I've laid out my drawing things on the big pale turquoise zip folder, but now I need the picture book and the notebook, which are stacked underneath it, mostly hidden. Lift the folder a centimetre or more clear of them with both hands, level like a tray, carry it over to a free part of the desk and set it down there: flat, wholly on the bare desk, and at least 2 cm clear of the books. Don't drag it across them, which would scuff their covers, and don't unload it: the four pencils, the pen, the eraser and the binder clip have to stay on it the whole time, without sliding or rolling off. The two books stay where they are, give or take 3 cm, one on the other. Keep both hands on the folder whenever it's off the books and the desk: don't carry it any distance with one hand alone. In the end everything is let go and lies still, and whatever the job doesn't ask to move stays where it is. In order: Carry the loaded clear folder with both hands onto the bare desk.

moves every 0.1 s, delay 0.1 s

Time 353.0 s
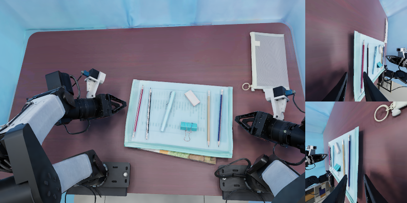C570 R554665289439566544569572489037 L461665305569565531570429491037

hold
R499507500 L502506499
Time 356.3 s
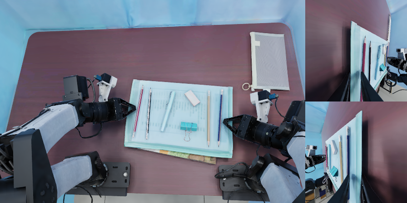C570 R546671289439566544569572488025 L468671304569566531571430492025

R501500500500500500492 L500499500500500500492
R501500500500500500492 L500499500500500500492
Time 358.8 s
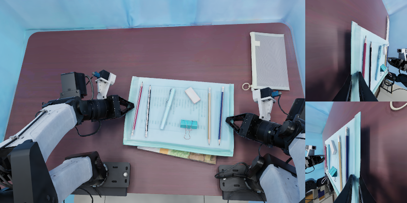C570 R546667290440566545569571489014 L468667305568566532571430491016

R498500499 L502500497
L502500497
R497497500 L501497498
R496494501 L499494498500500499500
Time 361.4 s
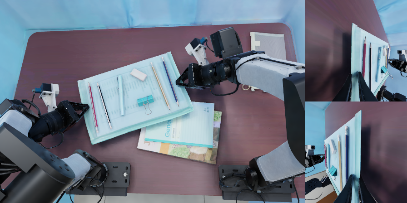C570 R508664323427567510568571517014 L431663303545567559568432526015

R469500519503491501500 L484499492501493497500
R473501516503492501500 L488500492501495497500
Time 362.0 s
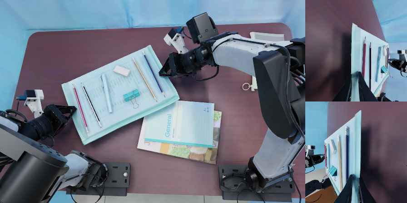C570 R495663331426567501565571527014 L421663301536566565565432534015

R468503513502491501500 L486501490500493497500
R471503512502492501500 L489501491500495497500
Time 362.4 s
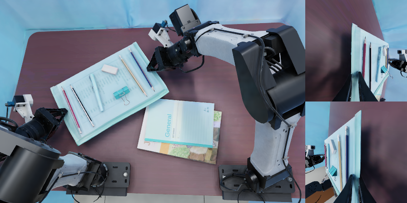C570 R485663336426567495562571533014 L414663299531566568562432538015

R471504510502492501500 L489502491500495496500
R469505509502492501500 L488502490500494497500
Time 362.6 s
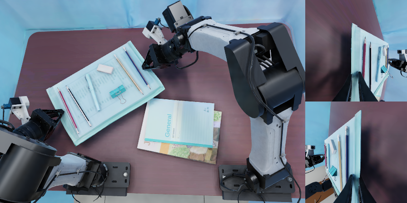C570 R480663338426567492561571535014 L411663298528566570560432541015

R468504509501491501500 L488503490500493496500
R461505511502490501500 L485502488500492496500
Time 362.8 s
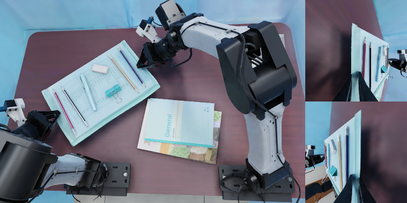C570 R476663339426567489559571537014 L409662297525566571559431543015

R460506510501490501500 L483503488500492496500
R465506508501491501500 L486503489500493496500
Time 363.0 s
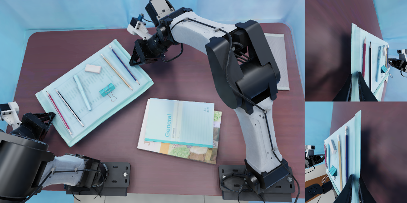C570 R470663342427567485557571541014 L404662296521566572557431546015

R469506507501492501500 L489504490500494496500
R473507506501493501500 L491504491500494496500
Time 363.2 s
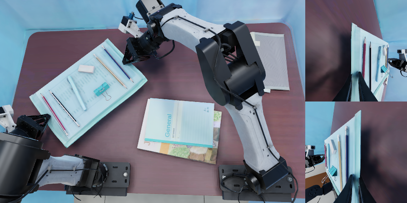C570 R464663343428567482555571543014 L401662295518566573554431548015

R475507505501493501500 L492505492500495496500
R479512504501494501500 L494509493500496496500
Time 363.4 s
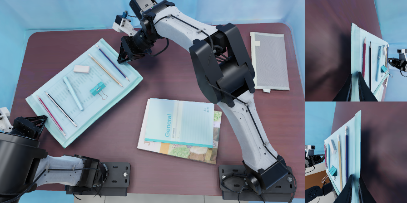C570 R460663344428567480553571545014 L399662294516566573553431550015

R482516503501495501500 L496513493500496497500
R487522501500496501500 L498517494500497497500
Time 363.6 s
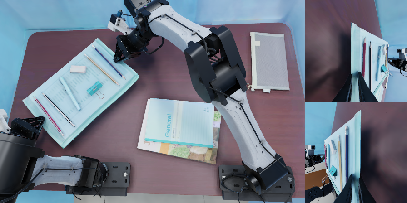C570 R457663346429567478552571547014 L397663293515566574552431551015

R489523501500497501500 L500519495500497497500
R492523500 L502519495500498497500
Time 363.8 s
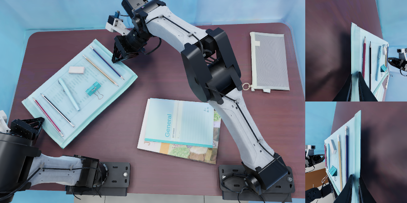C570 R455665346429566477551571548014 L396664293514566574551431551015

R494522500 L503518496500498497500
R494520500 L503516496500498497500
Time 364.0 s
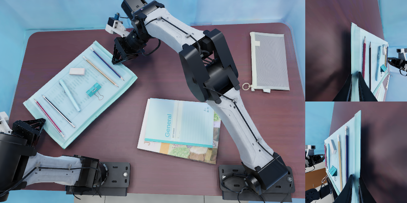C570 R455667346429567476552571547014 L396667293514566574550431552015

R494520500 L503516496
R494520500 L503516496
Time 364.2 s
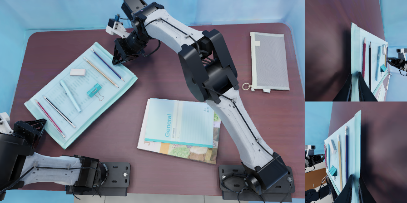C570 R455669346429567476552571547014 L396668293515566574550431552015

R495519500 L504516496
R495519500 L504516496
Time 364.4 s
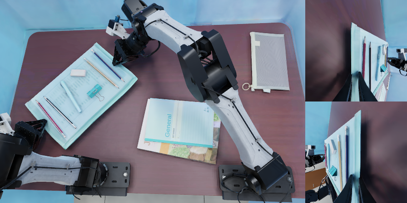C570 R455670346429567476552572547014 L395669293515566574550431552015

R495517500 L504513496
R495515499 L504510496
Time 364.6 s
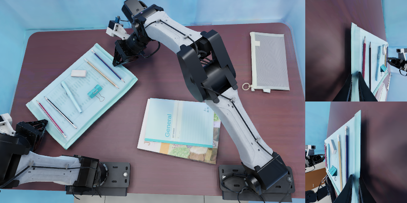C570 R455671346430567476552571547014 L395671293515565574550430552015

R496514499 L505509496
R496513499 L505508496
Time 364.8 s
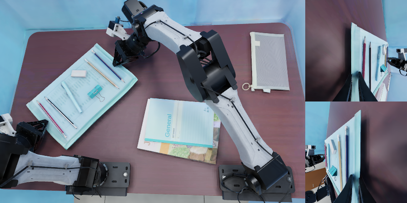C570 R454671346429567476552571547014 L395671293515565574550430552015

R496513499 L505508496
R496512499 L505508496
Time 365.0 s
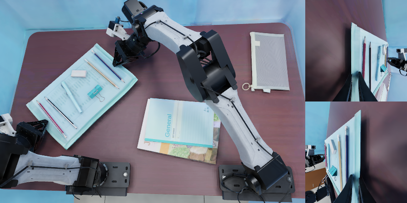C570 R454671346429567476551572547014 L395671293514565574550430552015

R496511499 L505507496
R497508500 L505504497
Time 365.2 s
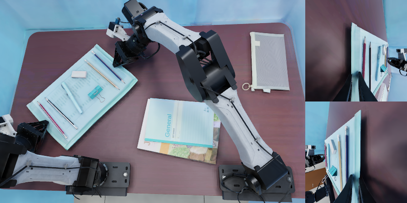C570 R454673346429566476551572548014 L395672292514565574550430552015

R498505500 L506502498
R499503501 L506501499
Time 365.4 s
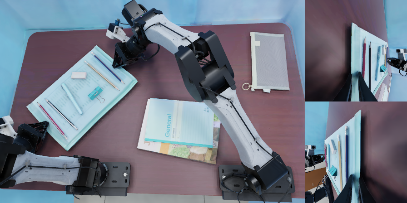C570 R454674346429566475550572548014 L395673292513565575550431552015

R500502501 L506500500
L506500500
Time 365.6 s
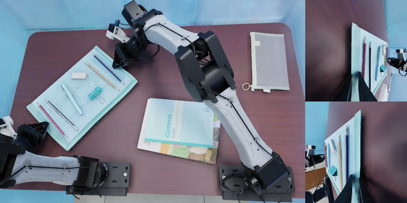C570 R453674346429566475550572548014 L395673292513565575550431552014

L506500500
L505500500
L505500500
L505500500
L505500500
L505500500
L505500500
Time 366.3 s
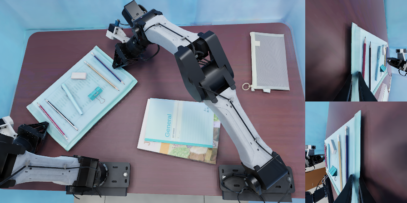C570 R453674346429566475550572548014 L395673291513565574549431552014

L505500500
L504500500
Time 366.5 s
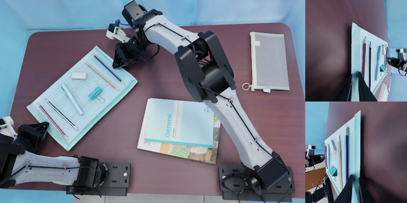C570 R453674346429566476550572548014 L395673291513566574549431553014

L504500500
L503500501
L503499501
L503499501
L502499501
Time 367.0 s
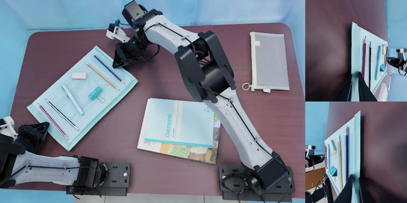C570 R454674346429566476550572549014 L396673291514566574549430553014

L502499501
hold
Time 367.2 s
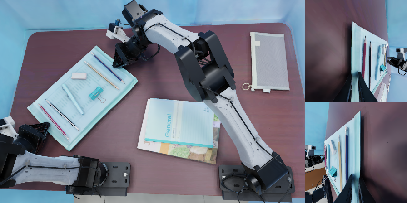C570 R454674346428566476550572549014 L396673291514566574548430553014

hold
hold
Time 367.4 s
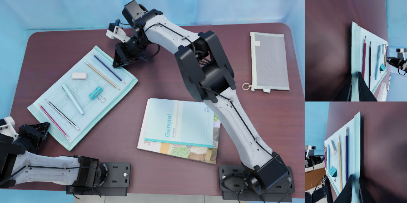C570 R454674346428566476550572549014 L396673291514566574548430553014

R500500498500500499514 L500499501501500500514
R500500498500500499513 L500499501501500500513
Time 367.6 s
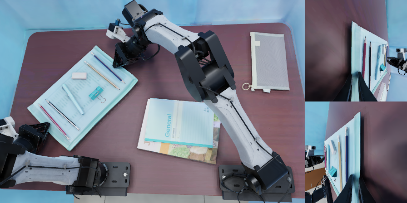C570 R453674346428565476549572549016 L396673291515566574547430553017

R501502498500500498508 L497499502501500502508
R503505499499501497500 L491500501500500505500
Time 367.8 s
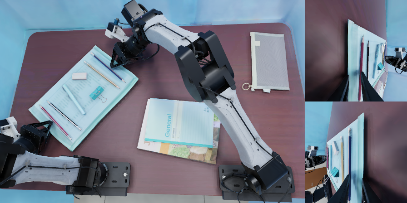C570 R453673346427564476548573550026 L399673291517565574545428553027

R503505499499501497500 L489501501500500506500
R503504499499501497500 L489501500500500506500
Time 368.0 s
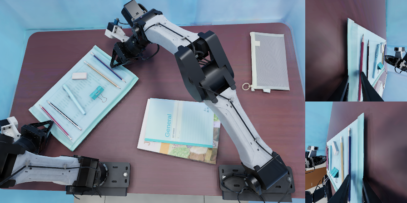C570 R453673346427564476548572550026 L399673291518565574544428553027

R505504501501501495500 L487501498498500508500
R507504503503501494500 L485501496496500510500
R509505505505501492500 L484501493494500511500
R511505507506501491500 L482502491492500512500
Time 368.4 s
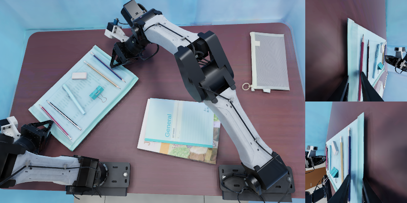C570 R452673346428565477548572551026 L399673291518565574545428553027

R513501509507501490500 L481498489491500513500
R515497511507502489500 L480494488490500513500
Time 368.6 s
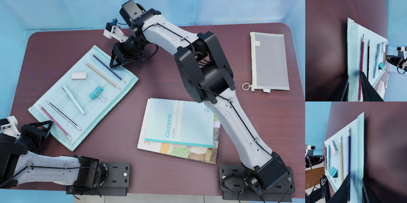C570 R452673346429567478549569553026 L399673291517567572547430554027

R518484509505502491500 L480481489492499512500
R520471506503503493500 L482470490494499510500
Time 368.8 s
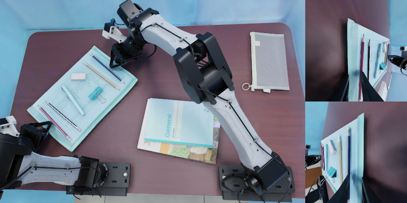C570 R452673346432571479551565556026 L398672290515569570550433555027

R524456501501504495500 L482458492495499508500
R526441497501504497500 L484451493496499507500
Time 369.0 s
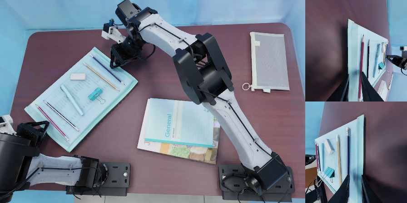C570 R453673346436574480554562557026 L397667290513571570551435556027

R522435497501503501500 L488458493496499505500
R517435500502503503500 L492467492496499504500
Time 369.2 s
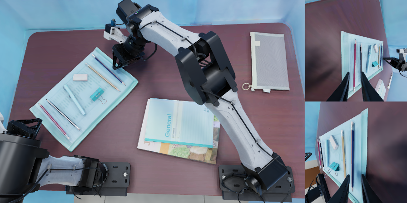C570 R456669343439576480557561556026 L395660290511571570553436556027

R514452504502503503500 L494482492496499503500
R513469504500503502500 L492490493496499504500
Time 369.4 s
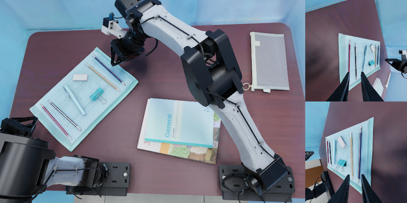C570 R457661343438576481556560557026 L396655290512571570552436556027

R512479506499503502500 L489494493496499506500
R511480507500503502500 L486494493496499508500
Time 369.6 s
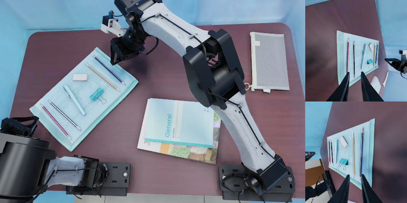C570 R457660342438576481556560557026 L397655290514571569550435556027

R510478508501503503500 L484494493496499508500
R510478508501503503500 L483495493497499509500
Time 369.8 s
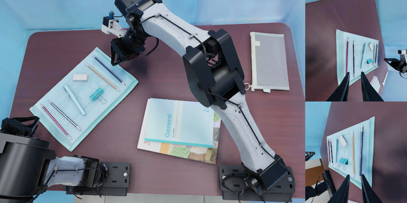C570 R458660342438576481556560557026 L397655290514571569550435557027

R507478507501502503500 L486496495497499508500
R505479508501502503500 L490499495498499506500
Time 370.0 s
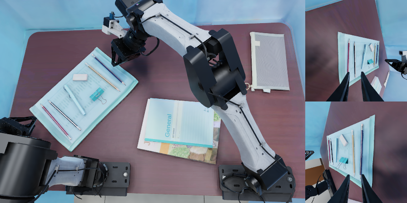C570 R458659341438576481556560557026 L396654289512572568552437557027

R504486507501501503500 L492500497499499504500
R501492504 L494500498
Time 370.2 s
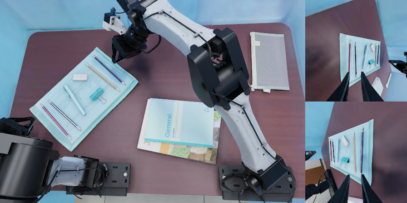C570 R459656342437576482557560556026 L395653289510573567553439558027

R498496500 L496500500
R496497498 L498500500
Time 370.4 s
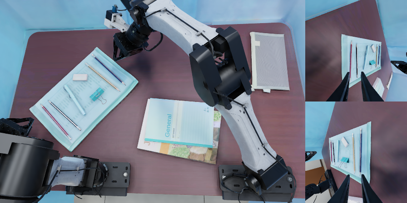C570 R460655343437576483557560556026 L394653288509573567554440559027

R496498498
R497498499
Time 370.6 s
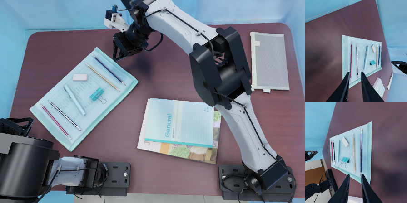C570 R460655343436575482556561556026 L393653288508574567554440559027

R498499500
R499499501
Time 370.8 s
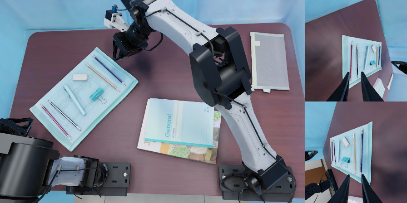C570 R460655343436575482556561556026 L393653288508574567554440559027

hold
hold
hold
R499499501
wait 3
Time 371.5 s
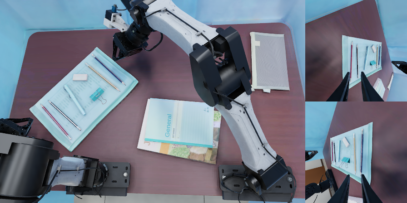C570 R460655343436575482556561556026 L393653288508573567555440559027

hold
hold
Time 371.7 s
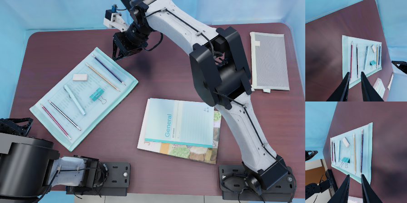C570 R460655343436575482556561556026 L393653288508573567555440559027

hold
hold
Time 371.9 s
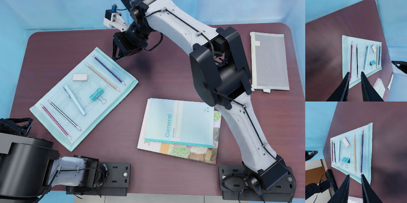C570 R460655343436575482556561556026 L393653288508573567555440559027

hold
hold
